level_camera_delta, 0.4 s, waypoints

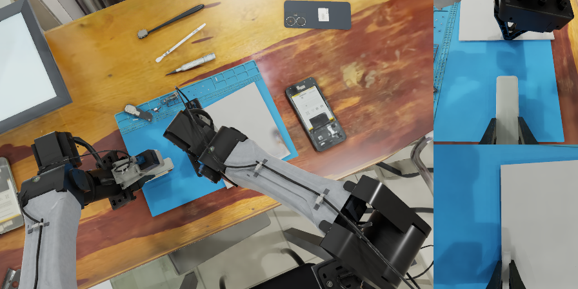R -11 775 118, -7 98 20, 90 -2 43, 9. L -146 732 64, 59 76 25, 41 -2 -91, 24. Camera 790, 0 99 17, 100 0 0

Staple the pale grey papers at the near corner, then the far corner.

R502468499493501515491 L500500500500500500476
